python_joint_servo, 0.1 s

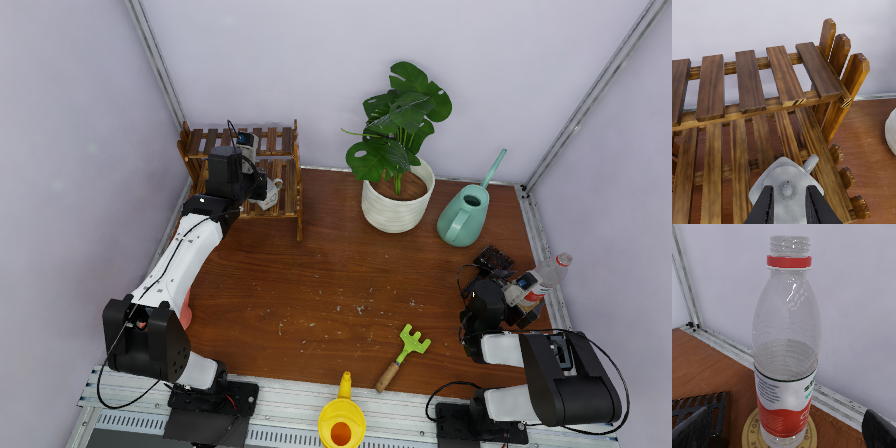R joints 8 83 12 57 63 12, 287 -415 138, 56 -82 -11, -82 -57 2, 90. L joints -5 83 75 -20 0 -1, 456 264 291, 87 -7 -48, -8 -100 0, 21. Camera -130 31 943, 57 3 -82, 9 -100 2
right.servo_j([0.139, 1.441, 0.201, 0.997, 1.107, 0.215])
right.gripper.move(0.090)
left.servo_j([-0.082, 1.454, 1.315, -0.351, -0.004, -0.010])
left.gripper.move(0.021)

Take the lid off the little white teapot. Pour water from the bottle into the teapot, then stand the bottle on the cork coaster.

finish()
